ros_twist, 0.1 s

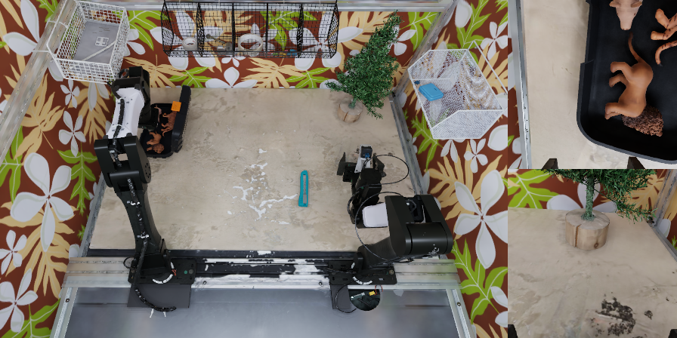R 355 -325 112, 96 -18 -22, -16 -98 10, 91. L 462 414 131, 15 30 -94, 4 -95 -29, 38. Camera -170 25 980, 48 0 -88, 0 -100 0

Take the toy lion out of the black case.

right_twist: {linear: {x: 0.000, y: 0.000, z: 0.000}, angular: {x: 0.00, y: 0.00, z: 0.00}}
right_gripper: {position: 0.091}
left_twist: {linear: {x: 0.019, y: 0.006, z: -0.028}, angular: {x: 0.05, y: 0.05, z: -0.04}}
left_gripper: {position: 0.038}
